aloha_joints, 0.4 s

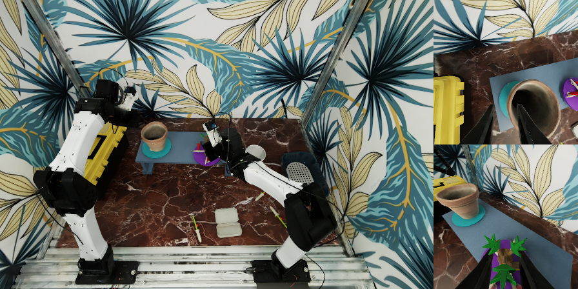R joints 30 93 65 6 -6 -4, 427 -36 222, 73 55 -40, 61 -79 2, 39. L joints -3 112 120 -61 13 6, 497 244 264, 56 -25 -79, -27 -96 12, 33. Camera -115 -56 882, 62 -2 -78, -1 -100 2
[-0.051, 1.952, 2.102, -1.073, 0.232, 0.101, 0.36, 0.524, 1.626, 1.128, 0.102, -0.097, -0.070, 0.43]

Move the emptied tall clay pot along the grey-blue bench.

[-0.051, 1.952, 2.102, -1.073, 0.232, 0.101, 0.35, 0.524, 1.626, 1.133, 0.105, -0.096, -0.070, 0.44]
